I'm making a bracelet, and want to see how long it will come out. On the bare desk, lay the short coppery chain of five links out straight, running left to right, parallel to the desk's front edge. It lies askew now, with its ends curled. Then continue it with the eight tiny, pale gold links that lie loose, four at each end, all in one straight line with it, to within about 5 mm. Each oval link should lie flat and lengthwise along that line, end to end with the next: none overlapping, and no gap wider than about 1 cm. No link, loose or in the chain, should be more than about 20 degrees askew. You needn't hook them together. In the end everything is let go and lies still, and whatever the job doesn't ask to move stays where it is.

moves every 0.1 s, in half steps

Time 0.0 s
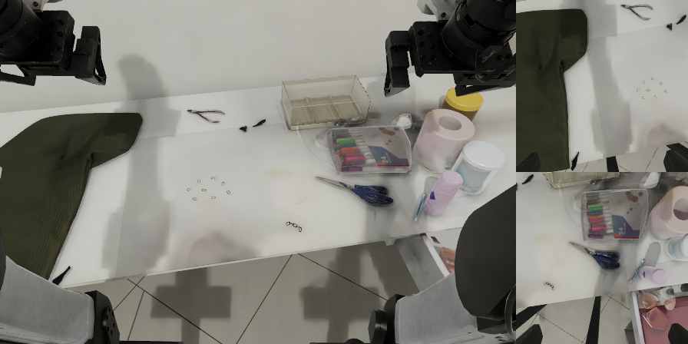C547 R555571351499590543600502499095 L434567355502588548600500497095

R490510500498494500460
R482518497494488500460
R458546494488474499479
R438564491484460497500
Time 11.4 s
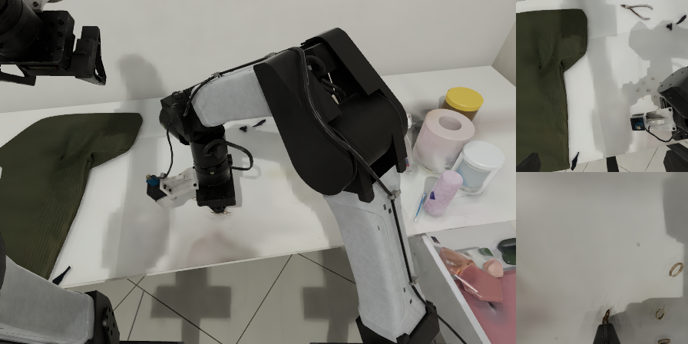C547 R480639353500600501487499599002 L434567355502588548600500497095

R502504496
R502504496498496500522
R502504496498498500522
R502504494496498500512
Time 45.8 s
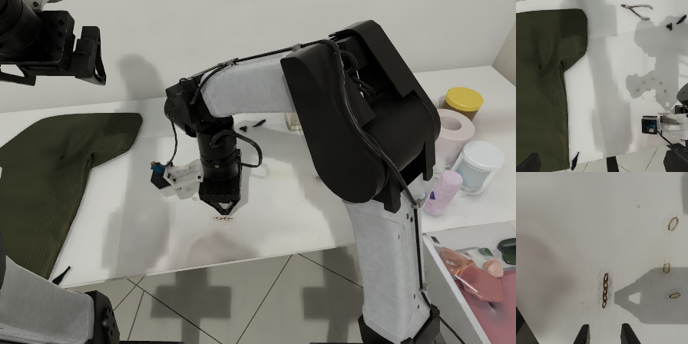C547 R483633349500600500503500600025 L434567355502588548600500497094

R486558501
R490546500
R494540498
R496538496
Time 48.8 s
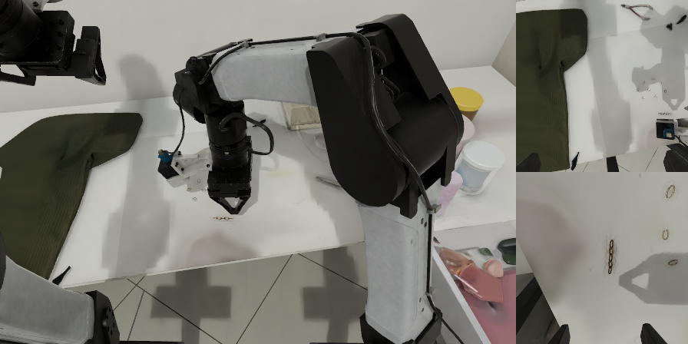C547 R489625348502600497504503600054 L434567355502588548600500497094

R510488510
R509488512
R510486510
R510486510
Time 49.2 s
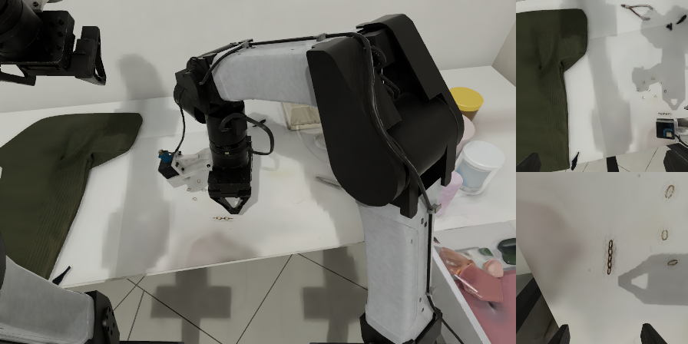C547 R489625348502600497504503600054 L434567355502588548600500497094

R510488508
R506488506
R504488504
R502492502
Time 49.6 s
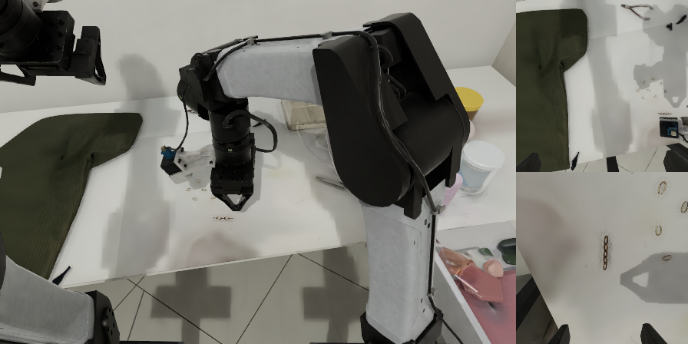C547 R490624349501600498504502600054 L434567355502588548600500497094

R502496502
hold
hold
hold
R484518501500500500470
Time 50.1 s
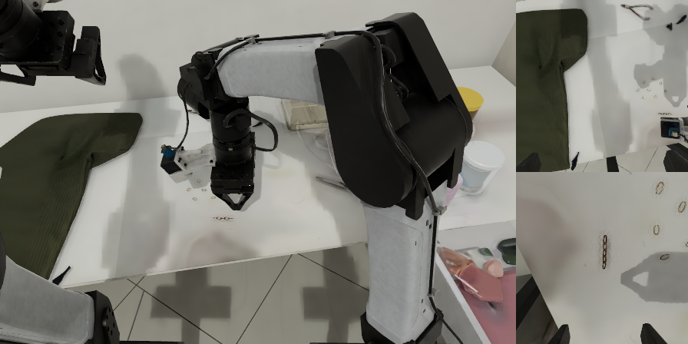C547 R490624349501600499504501600048 L434567355502588548600500497094

R466538500500500500470
R452566500500502500483
R444592499
R458594496
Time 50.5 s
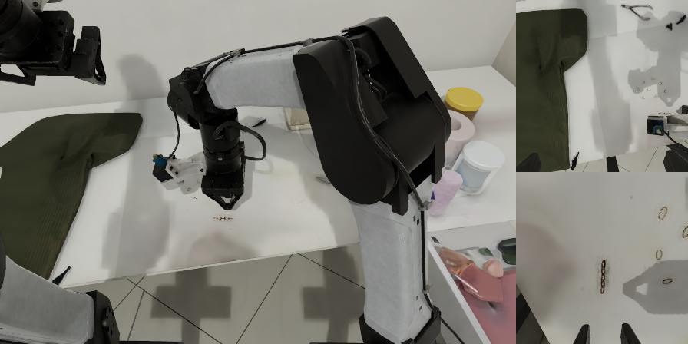C547 R484630349500600499503501600025 L434567355502588548600500497094

R474580499
R484556501
R486544503
R490538500
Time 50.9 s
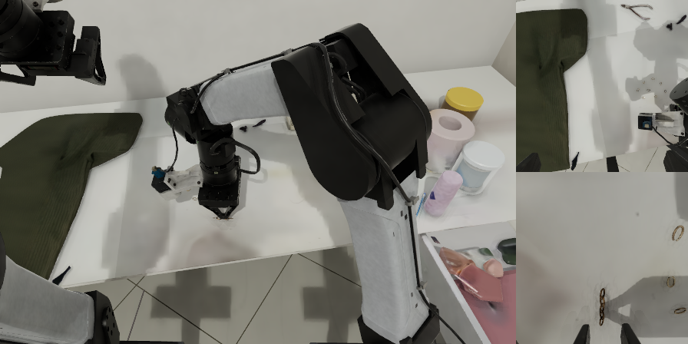C547 R483636350500600500504500600025 L434567355502588548600500497094

R492538496
R494532494
R494530494496502496500
R496526492496502496500
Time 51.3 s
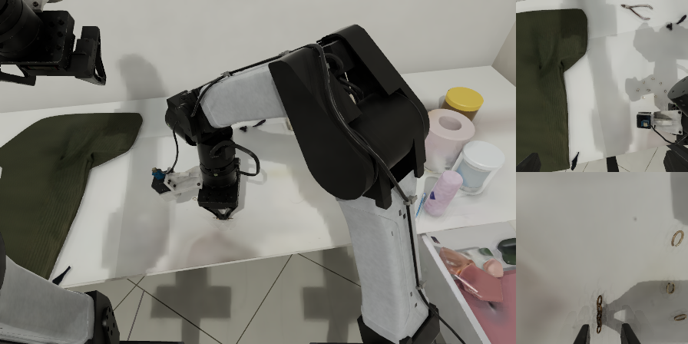C547 R482638350499600501504499600025 L434567355502588548600500497094

R496526492496502496500
R496526492496502496500
R496526490496502496500
R498522490496502496500
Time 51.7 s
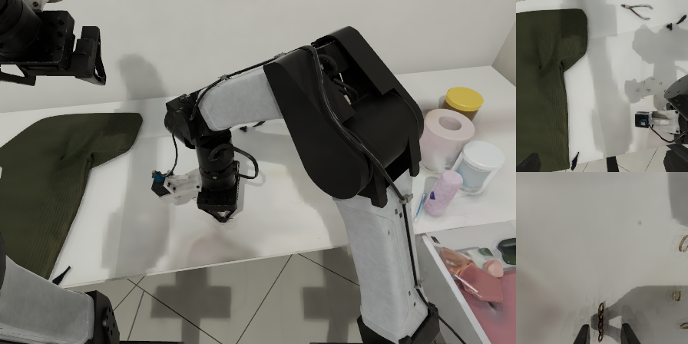C547 R482640350500600500505500600025 L434567355502588548600500497094

R498514494
R498504500
hold
hold
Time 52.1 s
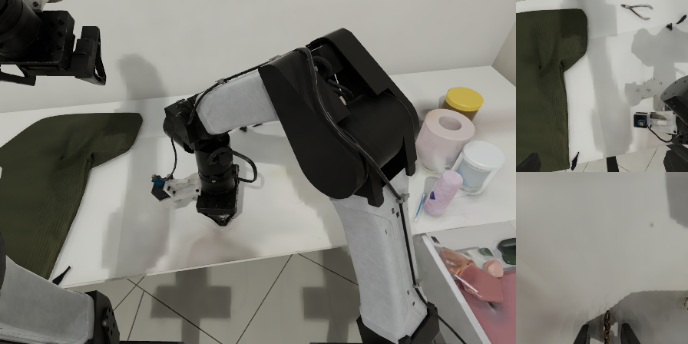C547 R482641349501600499506501600025 L434567355502588548600500497094

R500500506
R502500510
R501500514
R499500518
R499498520
R501496522
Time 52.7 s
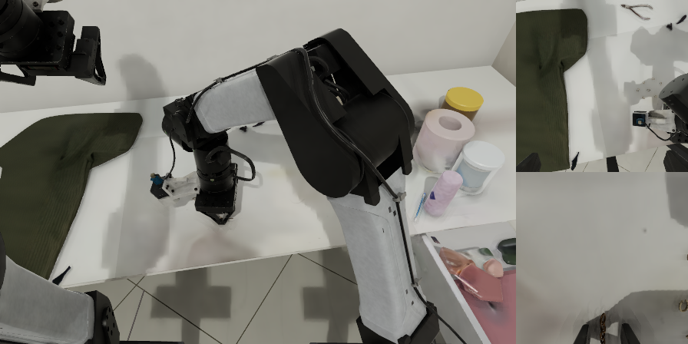C547 R481641350501600499506501600025 L434567355502588548600500497094

R505496522
R505494522
R505494516
R505494512
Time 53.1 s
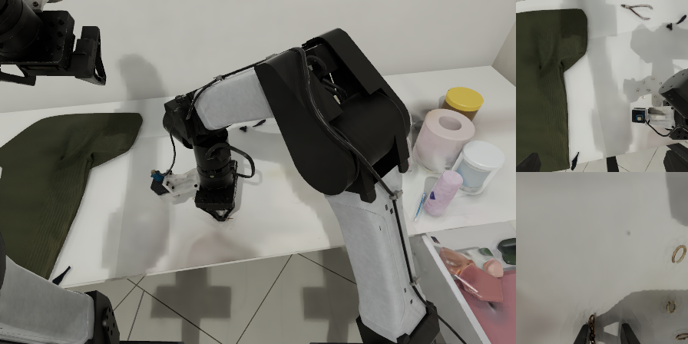C547 R481641352501600499506501600025 L434567355502588548600500497094

R506494510
R506494510
R506496502
R504498492
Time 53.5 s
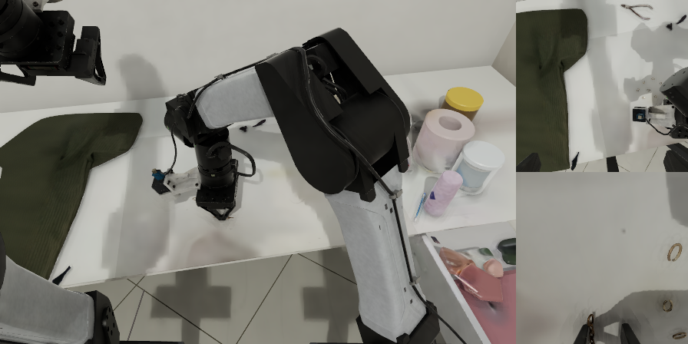C547 R482641352501600499506501600025 L434567355502588548600500497094

R503500486
R503502484
R503502484
R505502486
R505502486
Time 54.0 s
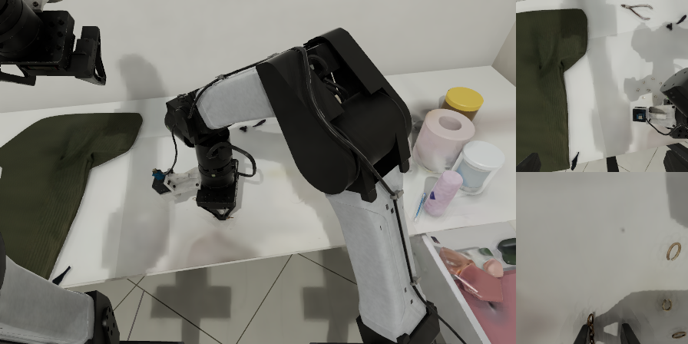C547 R482641352500600500506500600025 L434567355502588548600500497094

R505502486
R505502486
R505502486
R505502486
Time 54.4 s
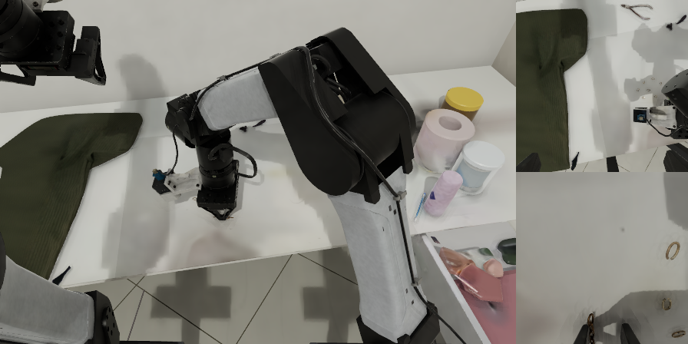C547 R482641352500600501506499600025 L434567355502588548600500497094

R505502488
R505502488
R505502488
R505502488
R504502490
R504502490
R504502492
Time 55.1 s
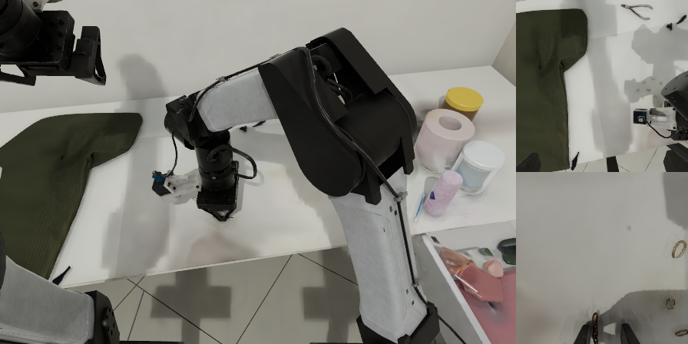C547 R482641352500600501506499600024 L434567355502588548600500497094

R504502494
R502502494
R502502494
R502502494
R502502496
R502502496
hold
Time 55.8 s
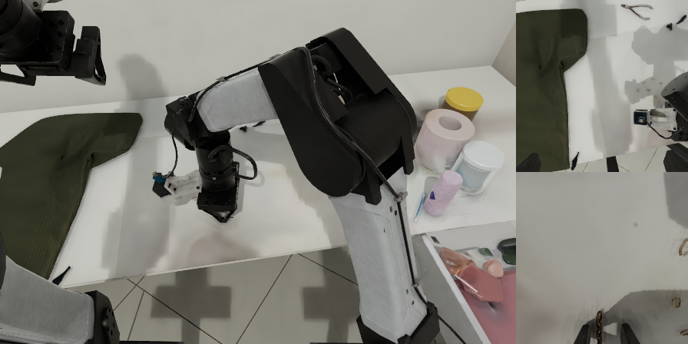C547 R482641351501600500506500600024 L434567355502588548600500497094

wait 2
R500502502
R500502506
R500502510
R501500514
R497498520
R497498522
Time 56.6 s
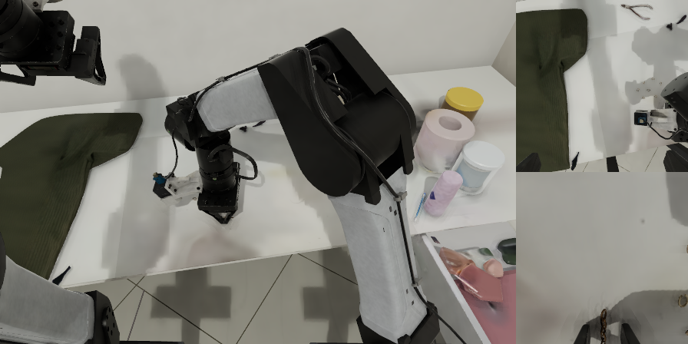C547 R483641350502600499506501600024 L434567355502588548600500497094

R495496524
R495496528
R495496528
R495496526
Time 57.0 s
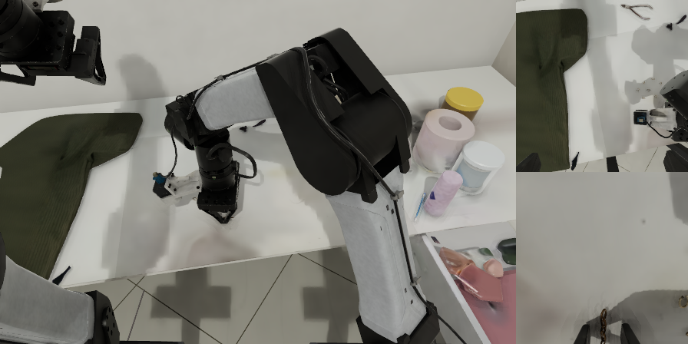C547 R483641350502600497505503600024 L434567355502588548600500497094

R495496528506500504500
R495496528506500504500
R495496526506500502500
R495496524508500502500
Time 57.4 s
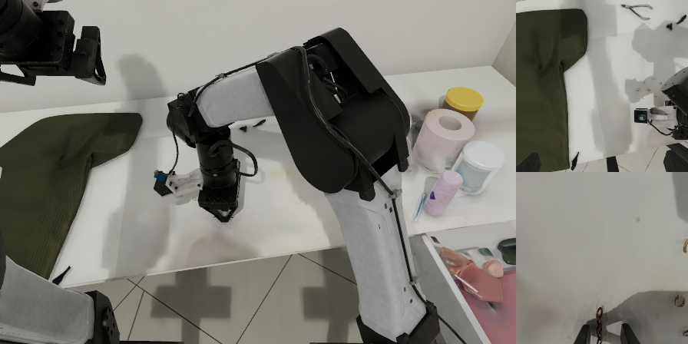C547 R483641351502600496505504600024 L434567355502588548600500497094

R493496522508500502500
R493498518508500502500
R491498514506500504500
R493498512506500502500
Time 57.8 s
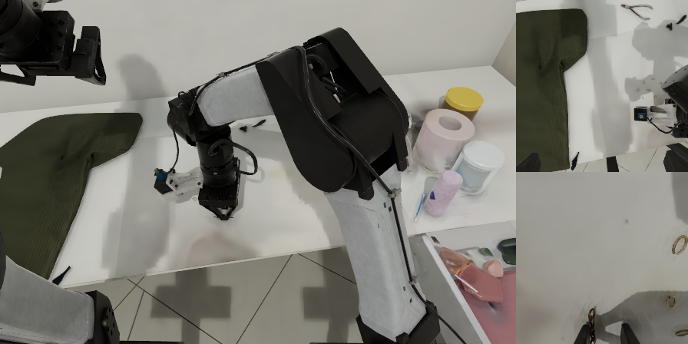C547 R483641352501600497505503600024 L434567355502588548600500497094

R496496508
R496496504
R498496500
R498496496
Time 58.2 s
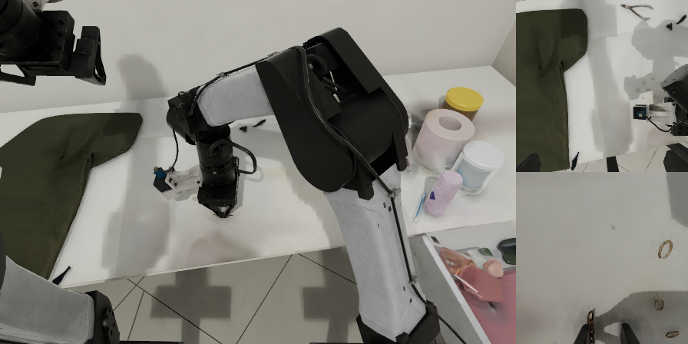C547 R482641354501600499505501600024 L434567355502588548600500497094

R500496496
R500496496
R500496496
R500496496
R500498496
R500498498
hold
R500494502
R502492508
R501490512
R501494512
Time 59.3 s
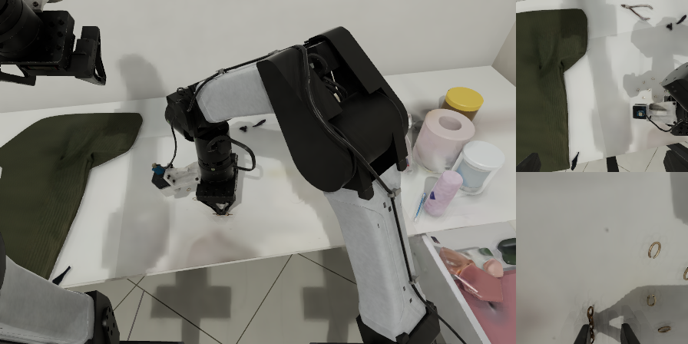C547 R481639355500600500505500600024 L434567355502588548600500497094

R506500506
R508504502
R508506500
R506506502
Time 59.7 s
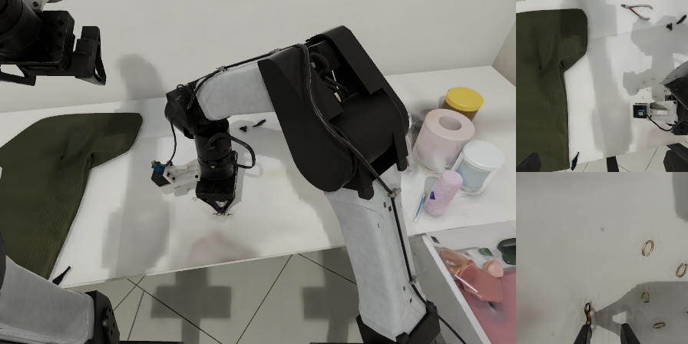C547 R481638355500600500505500600024 L434567355502588548600500497094

R506506502
R506506502
R504506500
hold
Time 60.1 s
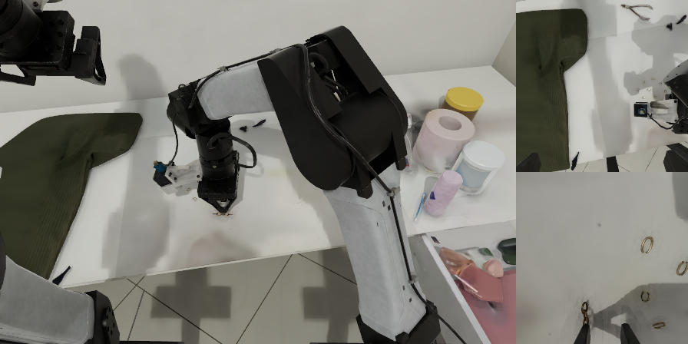C547 R482639355501600499505501600024 L434567355502588548600500497094

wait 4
R498496496
R498492490
R499494482
R497496476
R499502478
R497504484
R497508486
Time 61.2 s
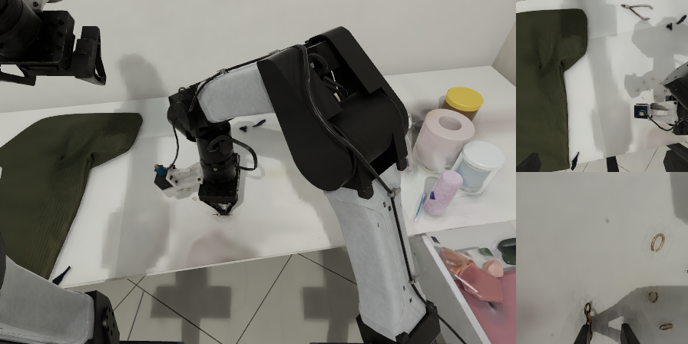C547 R483640354502600499505501600024 L434567355502588548600500497094

R497512486
R497512486
R497512486
R498512490
R498512494
R498510496
R498510500
R498510506
R496508508
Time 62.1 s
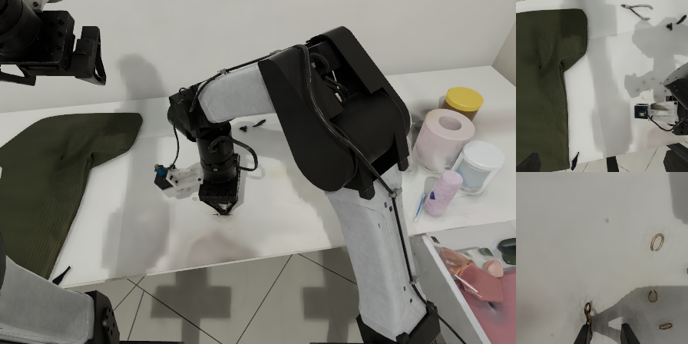C547 R483640355502600499505501600024 L434567355502588548600500497094

R495506512
R497504514
R499502514
R499500516
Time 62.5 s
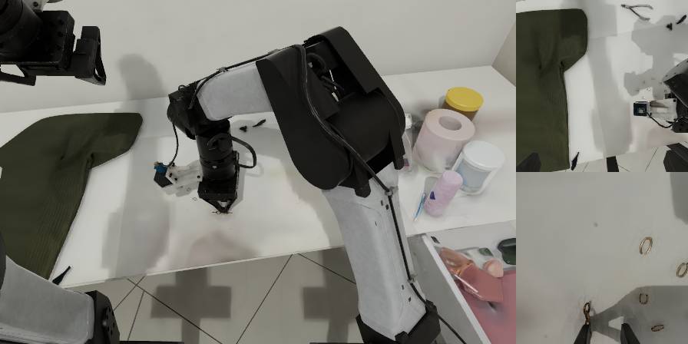C547 R482639356501600499505501600024 L434567355502588548600500497094

R499498516
R499496514
R499494512
R502492510
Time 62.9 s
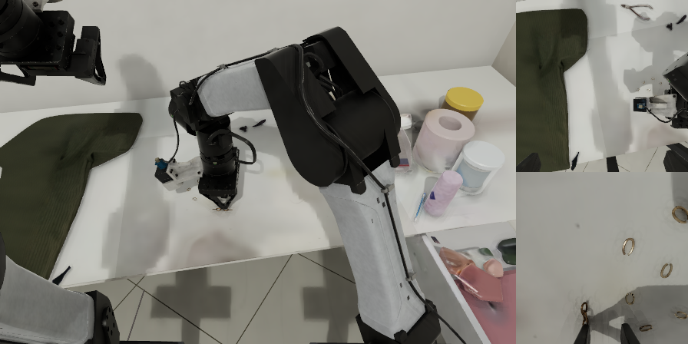C547 R482639358501600499505500600024 L434567355502588548600500497094

R500488504
R500486498
R499490484
R497490474
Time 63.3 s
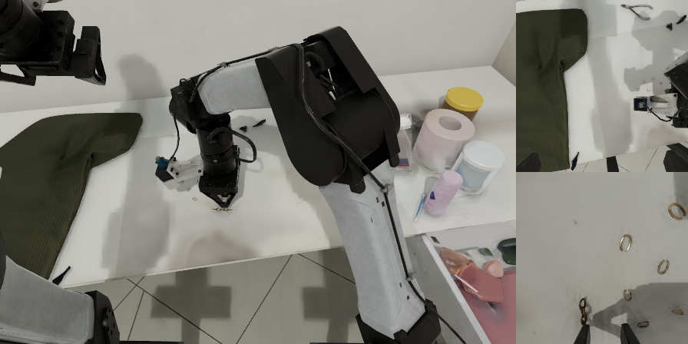C547 R483639358502600499505501600024 L434567355502588548600500497094

R497490476
R497488482
R495484488
R494484490
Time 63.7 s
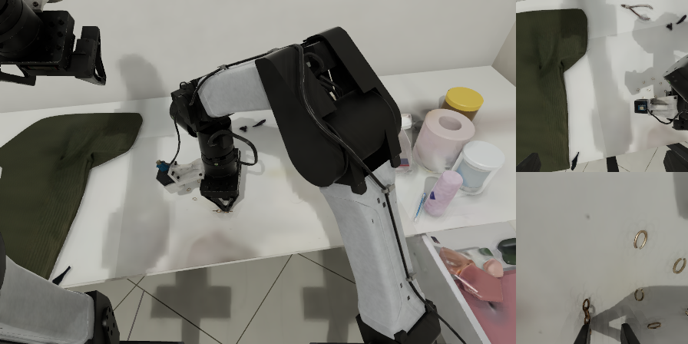C547 R483640357503600498505502600024 L434567355502588548600500497094

R494484490
R492484492
R492486496
R494488500
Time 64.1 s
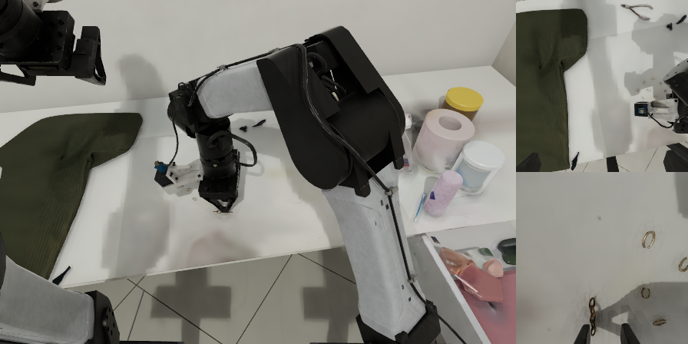C547 R483638356502600498505502600024 L434567355502588548600500497094

R496492502
R498496502
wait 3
R496502494
R497504488
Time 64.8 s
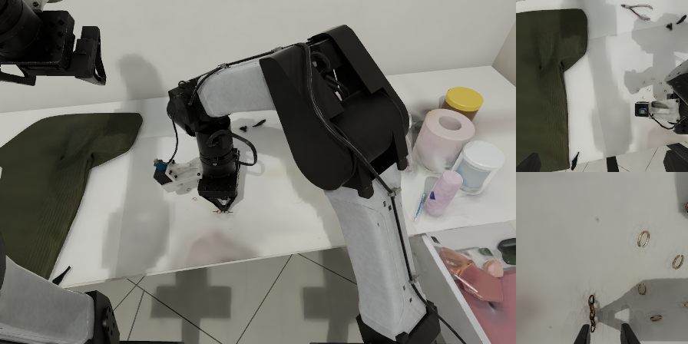C547 R482638355502600499506501600024 L434567355502588548600500497094

R497512486
R497516488
R498520496
R498522500
